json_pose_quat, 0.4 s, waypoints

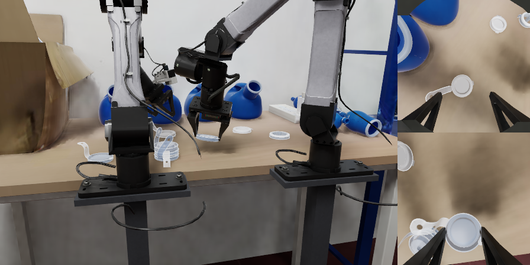R 214 9 54, 32 2 -95, -34 -93 -14, 60. L 406 116 78, 21 -54 -82, -84 -52 13, 89. Camera -577 173 276, 95 -17 -26, -17 -98 0
{"right": {"position": [0.214, 0.009, 0.054], "rotation": [0.042, -0.969, 0.183, -0.158], "gripper": 0.060}, "left": {"position": [0.406, 0.116, 0.078], "rotation": [0.199, 0.841, -0.448, 0.228], "gripper": 0.089}}

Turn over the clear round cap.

{"right": {"position": [0.220, -0.010, 0.032], "rotation": [-0.037, -0.964, 0.149, -0.216], "gripper": 0.049}, "left": {"position": [0.406, 0.117, 0.055], "rotation": [0.126, 0.821, -0.528, 0.176], "gripper": 0.090}}
